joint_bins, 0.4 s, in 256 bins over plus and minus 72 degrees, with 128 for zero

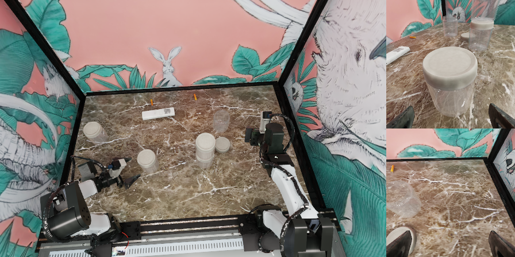R joints -1 63 40 -8 2 1, 358 -320 187, 85 -6 -53, -7 -100 0, 90. L joints 19 86 20 3 74 64, 255 234 80, 48 -84 -24, -87 -49 -3, 89. Camera -82 -28 992, 49 -1 -87, -6 -100 -2

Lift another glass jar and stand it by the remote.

128 126 129 125 124 126 255 107 146 120 191 114 86 255
